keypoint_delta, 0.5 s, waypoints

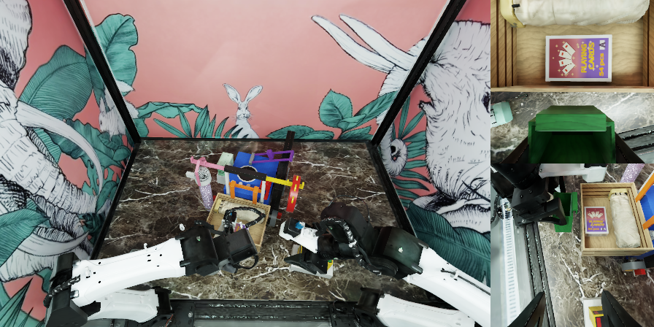R 121 641 239, -69 69 20, 28 0 96, 54. L -57 723 264, 8 90 44, 96 5 -27, 64. Camera 888, 0 77 63, 100 -1 0

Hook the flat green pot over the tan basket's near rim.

R500500500499500496501500504 L501496501500495504520501499
